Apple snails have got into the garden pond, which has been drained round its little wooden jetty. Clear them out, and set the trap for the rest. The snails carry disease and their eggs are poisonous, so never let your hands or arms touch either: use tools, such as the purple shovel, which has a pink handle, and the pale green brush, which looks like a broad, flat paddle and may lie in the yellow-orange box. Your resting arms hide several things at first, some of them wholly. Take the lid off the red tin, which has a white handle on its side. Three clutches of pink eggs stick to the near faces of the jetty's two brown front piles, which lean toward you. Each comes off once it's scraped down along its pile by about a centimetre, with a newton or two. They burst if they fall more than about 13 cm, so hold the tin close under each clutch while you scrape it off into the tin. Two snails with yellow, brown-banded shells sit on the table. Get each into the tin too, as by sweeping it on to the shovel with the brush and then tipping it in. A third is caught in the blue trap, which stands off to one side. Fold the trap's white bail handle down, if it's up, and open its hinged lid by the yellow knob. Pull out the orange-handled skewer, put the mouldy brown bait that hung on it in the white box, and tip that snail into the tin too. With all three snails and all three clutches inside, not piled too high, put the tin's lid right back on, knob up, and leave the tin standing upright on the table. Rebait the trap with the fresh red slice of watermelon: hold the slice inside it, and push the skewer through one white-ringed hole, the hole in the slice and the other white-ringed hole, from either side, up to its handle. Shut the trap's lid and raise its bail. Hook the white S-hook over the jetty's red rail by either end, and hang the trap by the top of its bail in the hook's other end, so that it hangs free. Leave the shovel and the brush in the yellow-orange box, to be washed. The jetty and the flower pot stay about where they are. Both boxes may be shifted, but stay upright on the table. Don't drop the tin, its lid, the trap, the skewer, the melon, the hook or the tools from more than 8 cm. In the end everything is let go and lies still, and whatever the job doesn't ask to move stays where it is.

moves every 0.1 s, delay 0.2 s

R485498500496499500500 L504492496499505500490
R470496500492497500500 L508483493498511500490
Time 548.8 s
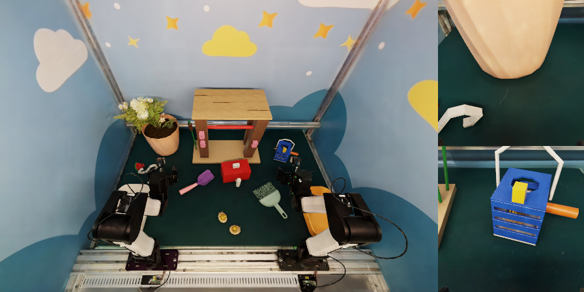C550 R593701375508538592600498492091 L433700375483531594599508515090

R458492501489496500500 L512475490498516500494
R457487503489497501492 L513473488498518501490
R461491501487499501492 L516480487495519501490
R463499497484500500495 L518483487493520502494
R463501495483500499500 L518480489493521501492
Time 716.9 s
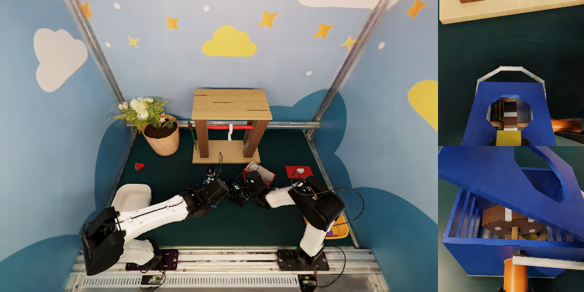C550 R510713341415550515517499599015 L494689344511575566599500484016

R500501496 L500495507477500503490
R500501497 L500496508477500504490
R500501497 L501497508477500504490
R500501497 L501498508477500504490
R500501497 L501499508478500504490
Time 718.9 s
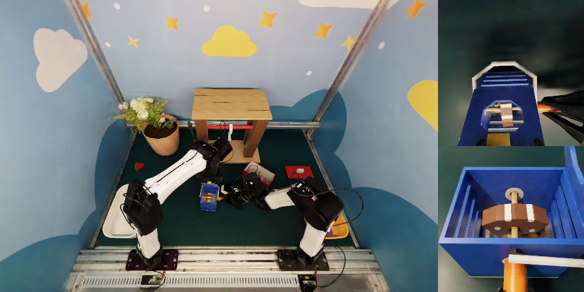C550 R509714338414549510512501599015 L494682344505597522599499483032

R501499505 L498516491521496495500
R501499504 L498532500520496497500
R500499502 L504529512520497495500
L511505534518496493500
L512487545515496493500
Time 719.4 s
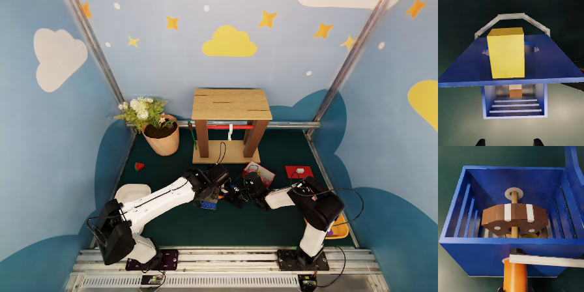C550 R510714339414550513515499599015 L491692334505593537598502481032

L512476551512497495500
L511477551509499497500
L510484547507501499500
R499499498 L509491545505501500500
R499500498 L510500541504502500500
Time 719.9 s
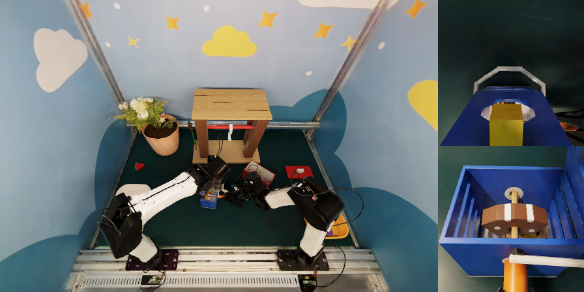C550 R510714340414550513515499599015 L494688351507588547599499487032

R499500498 L510505539503502499500
R499500498 L508503526503502498500
L507498516504502498500
L504495493503502498500
R500500498 L501495477501502498500
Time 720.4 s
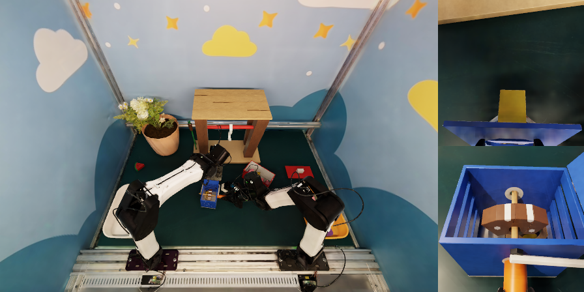C550 R510714340414550514515499599015 L495691363506589546599500486032

R500500498 L498496470
L496495461500500498500
L495493461500499498500
L493495462499498499500
L492496473
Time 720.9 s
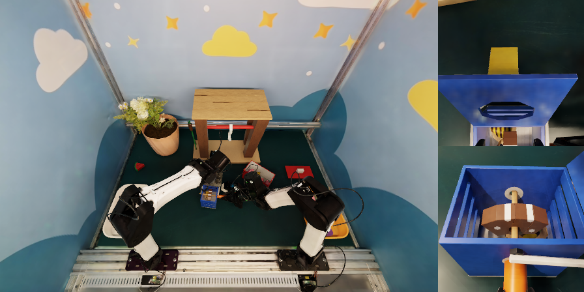C550 R510714340415550514515499599015 L495692352508589544599499483032

L491497478500497500500
L491498480500498500500
L491498480
L492497481
L493496484501498500500
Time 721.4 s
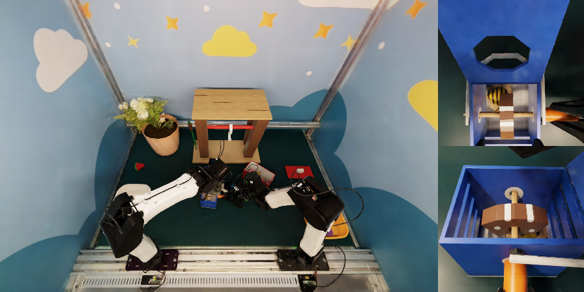C550 R510714340415550514515499599015 L494692343508591541599499484032

L493497487
L493497488
L492497488
L492497488501498501500
L493496491
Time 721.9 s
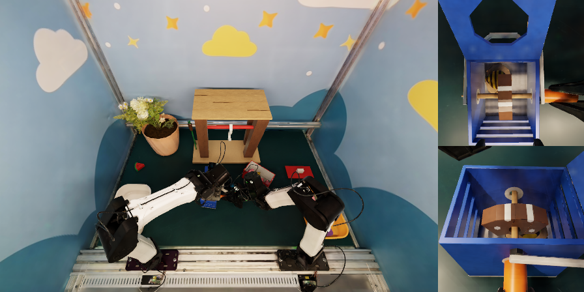C550 R510714340415550514515499599015 L494692338508591540599498484032

L493497494
L494496496
L494496497503499500500
L495496498503499500500
L495496498503499500500
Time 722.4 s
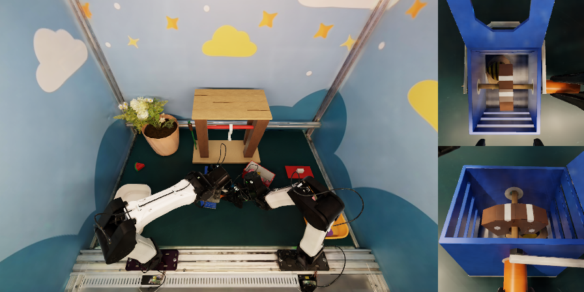C550 R510714340415550513515499599015 L493692337507592539599498485032

L496496499503499500500
L497498500
L498500500
hold
hold
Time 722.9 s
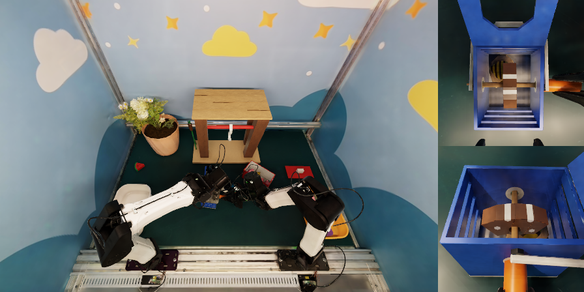C550 R510714340414550513515500599015 L492691336507591541599499485032

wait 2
L503510507497501500500
L504519514494501501500
L506528516492502501500
L507534516491503501500
L510527510494504499500
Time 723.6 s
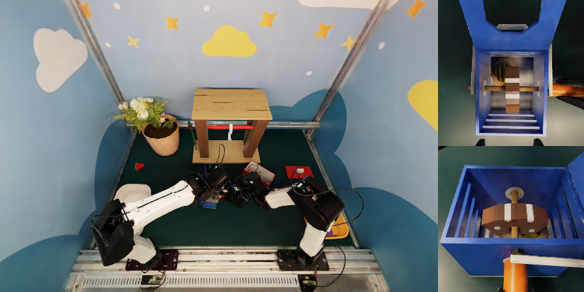C550 R510714340414550513515500599015 L491695338504592539599501487032

L509521505496504498500
L507514501497503498500
L506511501497502499500
L505508501497502499500
L504508500497502499500
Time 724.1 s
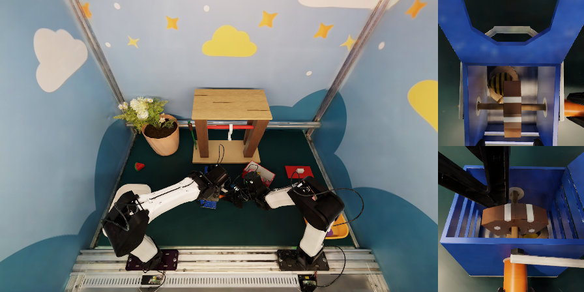C550 R510714340414550513515500599015 L492701341506593536599500486032

L503515500497502500500
L503520500496502500500
L502523500497501500500
L502516500
L503512501
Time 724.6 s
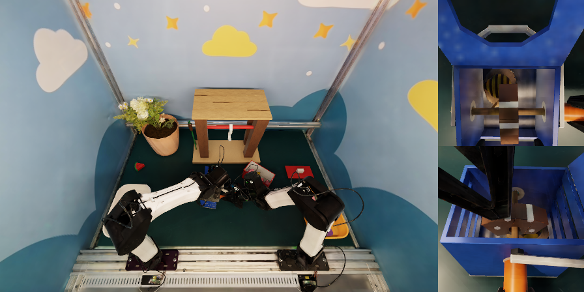C550 R510714340414550513515500599015 L493705341506594535599500485032

L504511502
L503513501
L502515500
L502515500
L502513501
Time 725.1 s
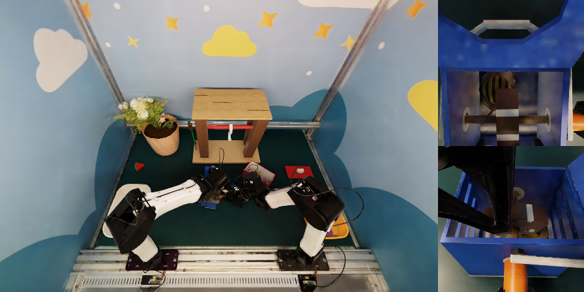C550 R510714340414550513515500599015 L493708341506593535599499485032

L502510501
L502507500
L502506500
L501506500
L501505499
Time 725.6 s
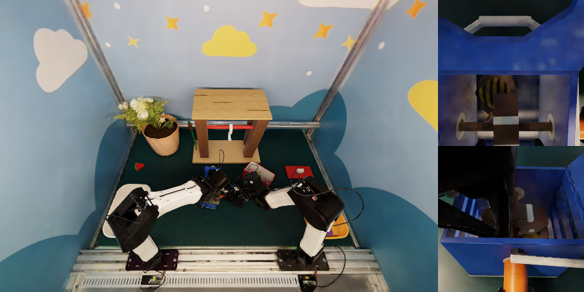C550 R510714340414550513515500599015 L493710341507593535599499485032

L500503499
hold
hold
L499501499499501501485
L499501499499501501485
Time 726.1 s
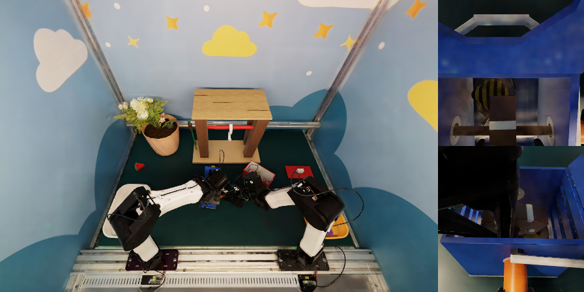C550 R510714340414550513515500599015 L494711341507594534599498485032

L499501499499500501475
L499500499499500501483
L499500499499500501486
L499500499499500501486
L499500499499500501486
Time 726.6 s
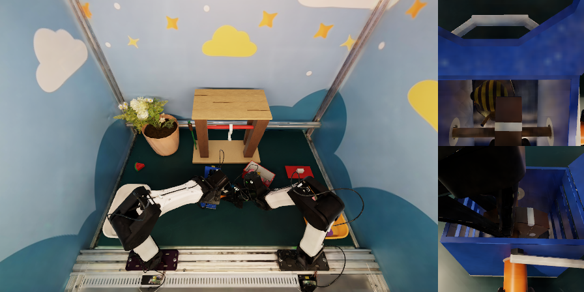C550 R510714339414550513515500599015 L494711341507594534599498484015

hold
R508501499
R516501498
R528501495
R535501494
R539501493
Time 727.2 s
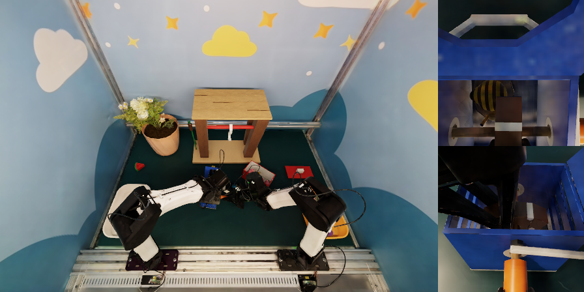C550 R514714339414550513515500599015 L494711341507594533599498484015

R540501493
R541502493
R541502494
R541502493
R541502493
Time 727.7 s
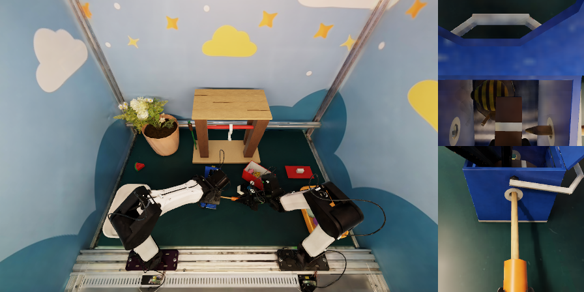C550 R530714337414549514516501599015 L494711341507594533599499484015

R526501492 L500488501
R510501490500496500490 L501476501
R499501490499495500490 L501467502
R497499493499496501490 L503463503503500497490
R497498496 L503464503503500496490
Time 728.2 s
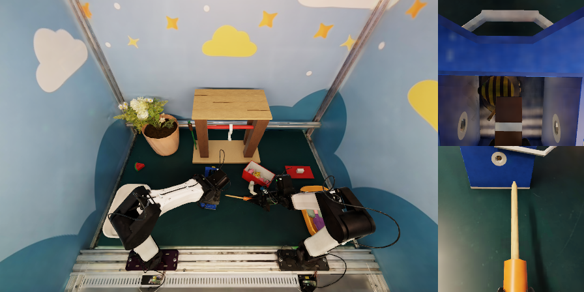C550 R542715337415551516518499598015 L493709340504595530599501484015

R497497498 L502472503503500496490
R497497499 L503475503503500496490
R497498500 L503477503503500496490
R498498501 L504475503504500496490
R499498502 L506474504504500495490
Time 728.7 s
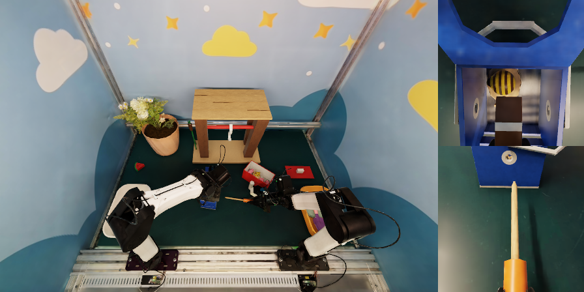C550 R541715335415550513516501599015 L492703340502596529599502484015

R500499503 L506474504505500495490
R500499503 L506475504505500495490
R500499503 L505475504505500495490
R500500502 L505477504505500495490
L506480504505500495490
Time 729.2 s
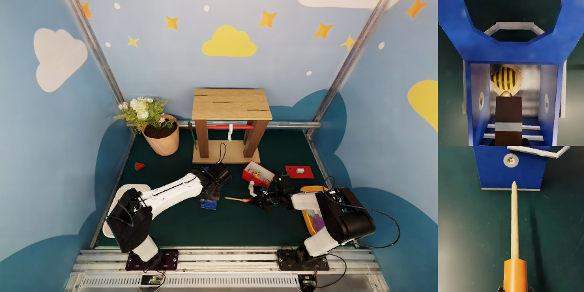C550 R541714335414550513515500599015 L492699340502596529599503484015

L506483505505500495490
L506484505505500495490
L507484505505500494490
L507484505505500494490
L506485505505500495490
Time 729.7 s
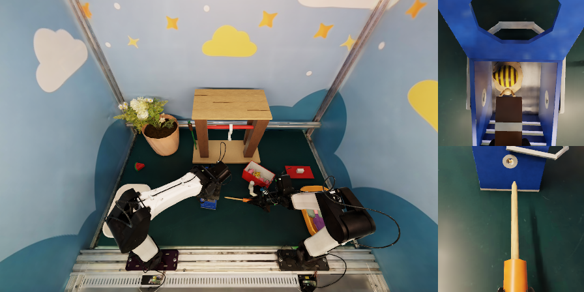C550 R541714335414550513515500599015 L492698339502596529599503484015

L506489505504500496490
L504495504502500498490
L502500502
hold
hold
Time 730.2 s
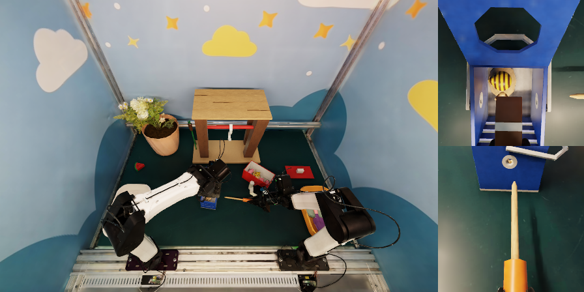C550 R541714336414550514515500599015 L493694341506594533599499484015

hold
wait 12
R492480492500505500490 L486484500498498502490
R483459484500510500490 L472466500496496505490
R471444481501515500490 L460450500495495506490
R465442485499521500490 L453443497494494507490
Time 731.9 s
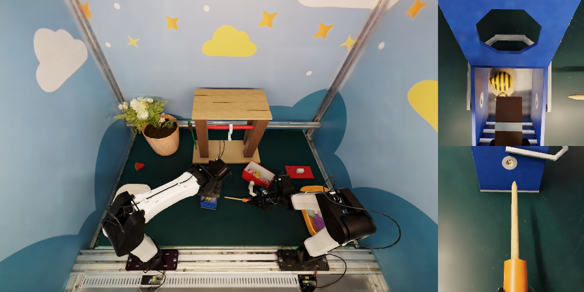C550 R538710333415550515517499599015 L491691341504595532599500486015

R466468496493525499490 L450453489494496506490
R468490508490528498490 L449464484495497505490
R470497520492529498490 L451472482495497504490
R480492525498525500490 L465480485496499503490
R476484529503524503490 L468485488499499499490
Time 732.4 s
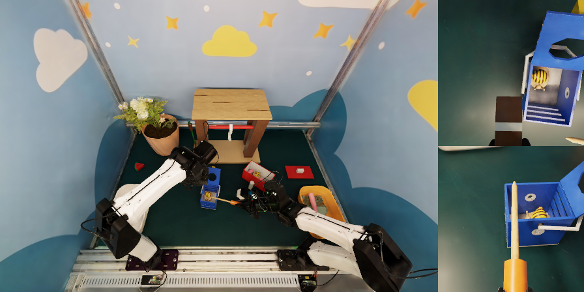C550 R521697324419553525531502595015 L475674343497595530600504495015

R471482530505524504490 L465490489501499497490
R461483528505523504490 L457492488503498495490
R471482525505519504490 L469494489502500495490
R473480527506520505490 L474498491504501493490
R470480527506521505490 L474503493505502492490
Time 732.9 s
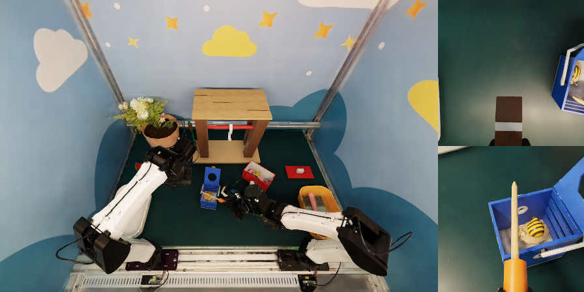C550 R507697327426556539548502588015 L459669340496595532600504503015

R460482525505521505490 L465506493506500490490
R471483521505518505490 L477501495506502492490
R473482522505519505490 L480500497508503491490
R472483523505521505490 L480503499508504491490
R463485523504521504490 L469507498508502490490
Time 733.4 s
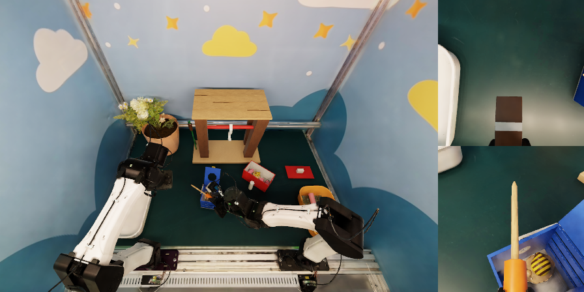C550 R494696332434554552562501578015 L446670337501592538600497507016

R474488517503518503490 L481502499507504492490
R478491517503519502490 L485505501507506493490
R477492518502520501490 L485509503506506494490
R468492519502521501490 L474514501506503494490
R478493515502517500490 L483508502506504496490
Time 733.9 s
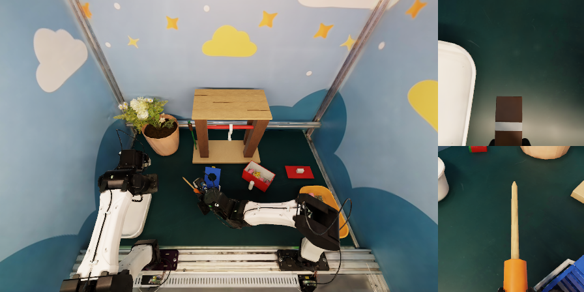C550 R478693336442551563574502567015 L432674335504591542599490513016

R481496515502518500490 L486510504505505498490
R480498517502519499490 L486515506504505499490
R470499518502521499490 L478522505502502500490
R481500513502517498490 L484518505502502499490
R490510514502516498490 L485519508501503500490
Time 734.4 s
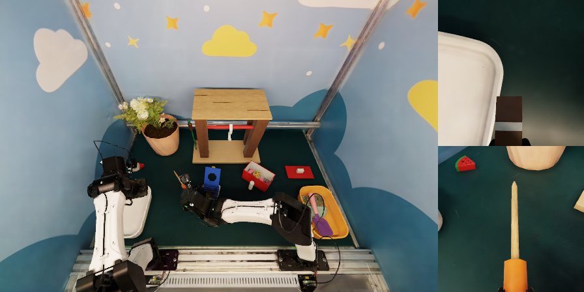C550 R462692340453550572585503553015 L420682333502591542598490518016

R496521519502516497490 L482522509500502502490
R490528525502517498490 L476529508498500503490
R495536525502514498490 L475532506498499503490
R504538525503512498490 L474530506499499504490
R509536525503510499490 L475528507499499505490
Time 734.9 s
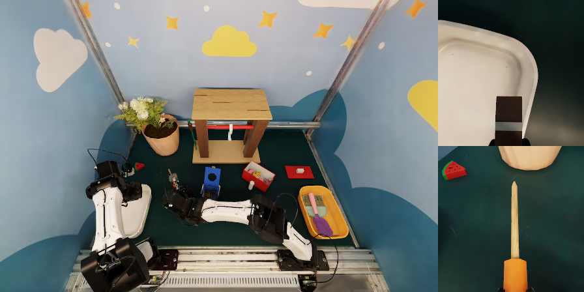C550 R452701344463552577591503542015 L412692334499593535598493521015

R507520523504509501490 L482519507500500504490
R505519524505508503490 L487522507501501503490
R503516523506507504490 L490524505502501503490
R501513520506507504490 L493525503
R501512517505506503490 L495525503
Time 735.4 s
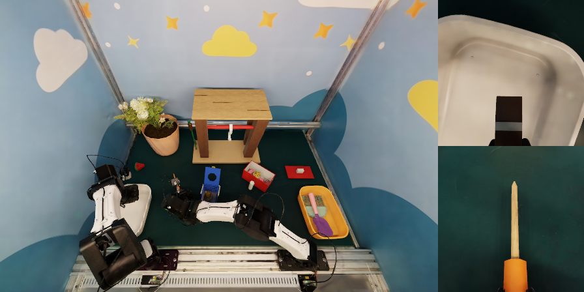C550 R454717348468554578592500538015 L405702335494595532597499523016

R502508514505505503490 L496521506504501501490
R501503512505505503490 L498520506504501500490
R502498512505505503490 L499513505503501500490
R503497511505505502490 L499510505503501500490
R504495511505505502490 L500509504503501500490
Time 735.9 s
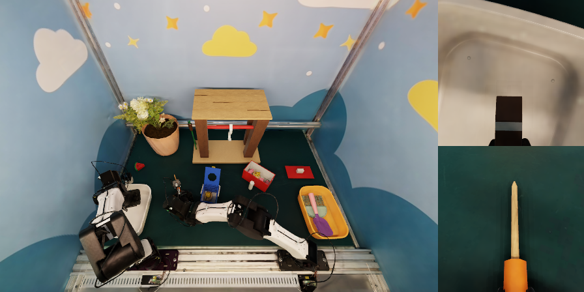C550 R453723350468554578593500537015 L404712334493595530597500523016

R504495510505505502490 L501512502
R505496510505505501490 L502513501
R505496510504505501490 L502512502
R505497509504504500490 L502510502
R504497507503503500490 L502510502
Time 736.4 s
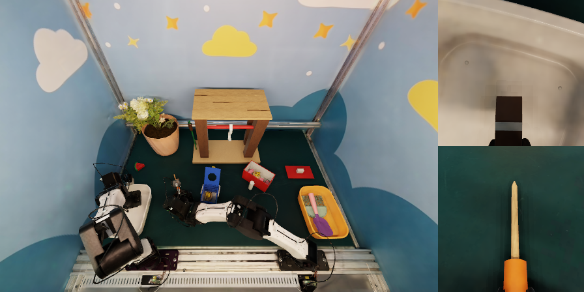C550 R453723351469552580593501536015 L403715335492595531597500523016

R502497504 L502507501
R500497501 L503505501
R499499499 L503503501
R498500499 L503502501
R498500499 L503503500
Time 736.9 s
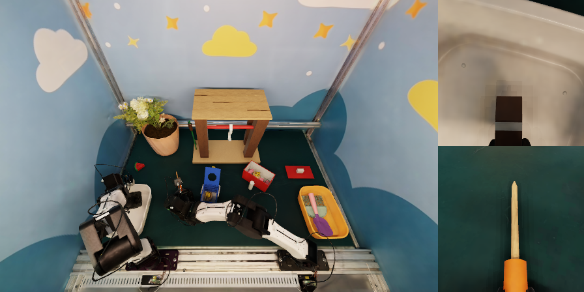C550 R455722353471549582595501533015 L403717335492594532597501523016

R499500498 L504503500
R500502498 L504502500
R500502498 L503501500
R501502499 L502500501
R501502499 L502500501
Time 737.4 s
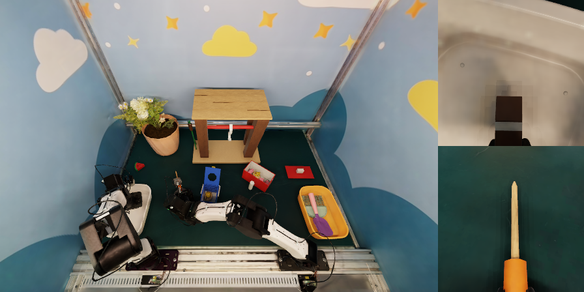C550 R454722353471549582594501533015 L403718335492594532597501522016

R501502499
R501502499
R501502499
R501502499
R501502499
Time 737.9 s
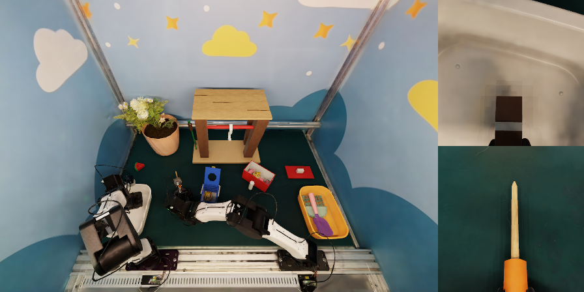C550 R454722353471549582594501533015 L403718335493594533598499522016

R501502499
R501502499
R501502499
R501502499
R501502499
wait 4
R500500500499500500520 L500499500500499500522
R500500500499500500520 L500499500500499500522
R500499500500500500516 L500499500500499500518
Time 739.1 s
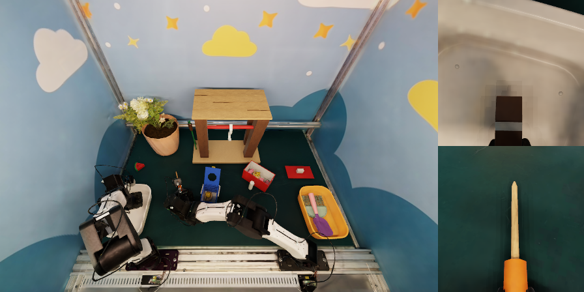C550 R454723353471550582594500533017 L404718335493594533598499522018

R499498500
R499498501
R499498501
R500493498 L500495500
R501487495 L500491499
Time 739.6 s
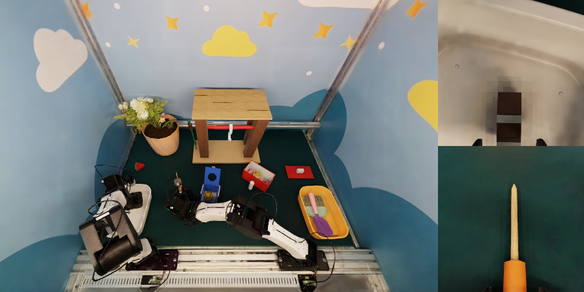C550 R455723353471550582594500533034 L404718335493594533598499522036

R504475489 L500478498
R506461485 L499465498
R505447484498503502512 L498455500
R501436485497506505512 L499453498
R499438491497507506528 L502455493498502499500
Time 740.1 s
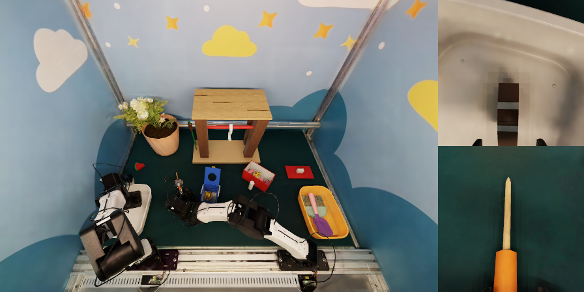C550 R457721350473553580594497533039 L403710335492594535597500523036

R500445495498508505522 L503457490496504499500
R503460497499507503512 L504470491496504498500
R505466496499506502523 L503477495494511500512
R504465496499506502523 L502482497492518501512
R506452491498509503513 L500481501492521503518
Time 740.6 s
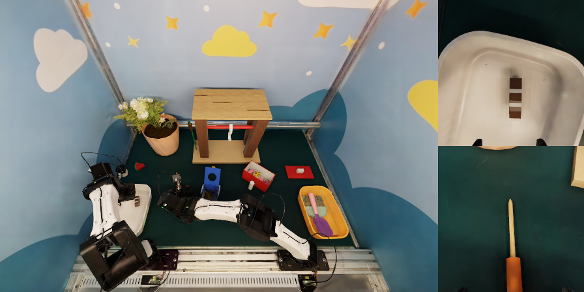C550 R457709348477557579596501527077 L403695335492594534598501520041

R509440487498512504500 L498482502492522503512
R514439483498514503500 L500486500492520503507
R527455475500514498500 L500487500492520503513
R538473470503513494500 L499488500492519503513
R547486467506512491500 L498487500492519503507
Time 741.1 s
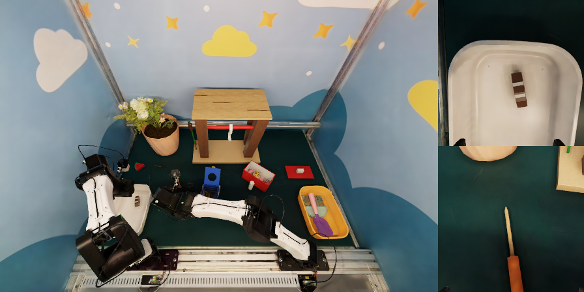C550 R457694345483559579598506517089 L402687337495596529600506498065

R538486475506510493500 L499491499493515503500
R534483478509509496500 L499491499493515503512
R534481479511509498500 L499491499493516503512
R541484475512509496500 L498488501492518503507
R531481479511507498500 L499491501494515503500
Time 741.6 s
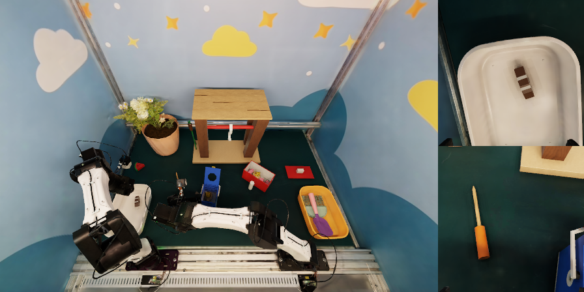C550 R470698334498558581600493507089 L401683338497597524598508480083

R529486481512508500500 L499493501493515503500
R531493484514510501500 L499494502493516503500
R537500483515512501500 L498493506492518503500
R529495487513509501500 L498495504494514503500
R523504492513510505500 L498501508493515503500
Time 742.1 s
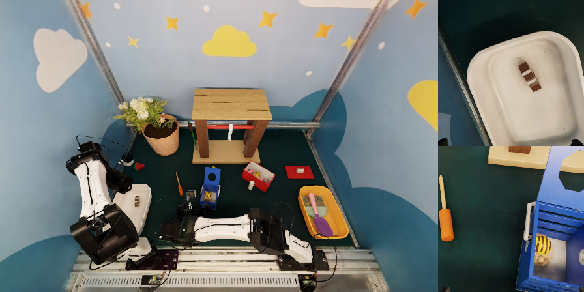C550 R481702325508550586599490497089 L399679340497598520592510463084

R521515498514511507500 L498506511493516503500
R522527500515512507500 L496508518493518503500
R518524499512508503500 L495515524493520504500
R512511499509504500500 L493519530494520505500
R507496499507501500500 L493521532495520505500
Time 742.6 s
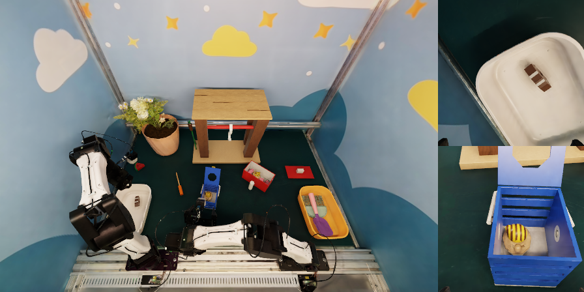C550 R488710324516542589598500483089 L398681346497599514584510446084

R503489499506500499500 L491523535496519505500
R503490499505500497500 L490523537496519505500
R503490499505499496500 L490525539497519505500
R502492499504499497500 L493518528498514504500
R501494500503499498500 L493519527497515504500
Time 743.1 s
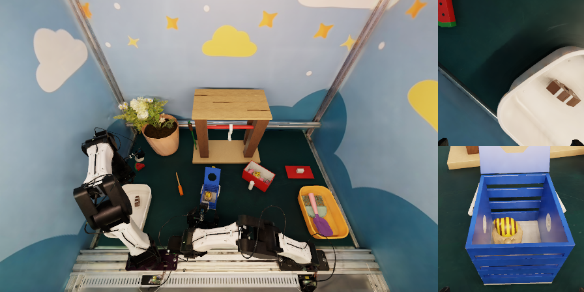C550 R489711323517539590598503481089 L396691359496600509569509429084

R500497500 L493519530497516504500
L492524537496518504500
L495522526496514503500
L495522525495514503500
L494521527496516504500
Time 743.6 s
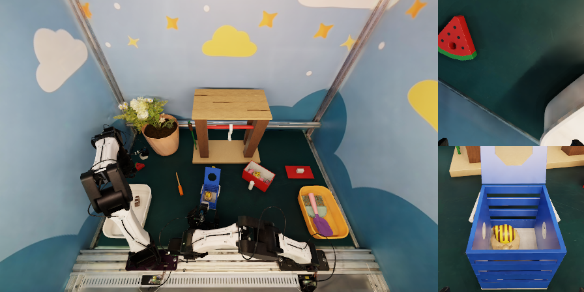C550 R490709323517536592598501482089 L393699370494600507556509418084

L494524532495517504500
L497523523495514503500
L498522518494513502500
L497517515495511502500
L496515516496511502500
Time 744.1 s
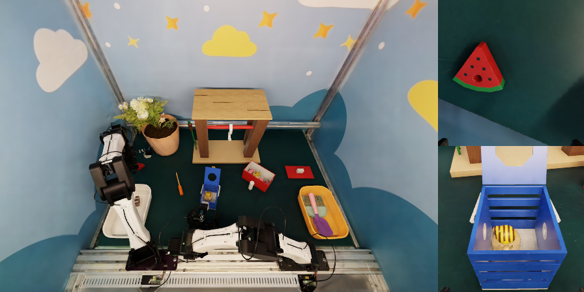C550 R489709323517536592598501482089 L391707381492599506543509410084

L499517511495510501500
L501516507494509501500
L501515505494508501500
L501513504494507501500
L501513503494506500500
